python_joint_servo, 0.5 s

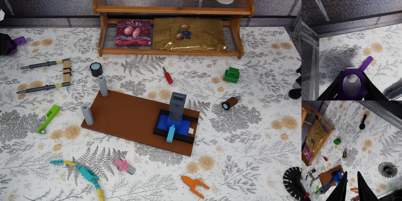R joints -3 67 67 -60 0 46, 281 -322 205, 48 -4 -88, -68 -65 -34, 24. L joints 21 143 118 -26 21 24, 604 467 41, 67 -14 -73, -20 -98 0, 42. Camera -30 4 590, 59 -2 -81, -2 -100 1
right.servo_j([-0.059, 1.176, 1.165, -1.054, 0.006, 0.800])
right.gripper.move(0.024)
left.servo_j([0.359, 2.502, 2.054, -0.451, 0.375, 0.425])
left.gripper.move(0.042)

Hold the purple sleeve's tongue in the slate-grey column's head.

left.servo_j([0.277, 2.366, 2.037, -0.678, 0.413, 0.426])
left.gripper.move(0.000)
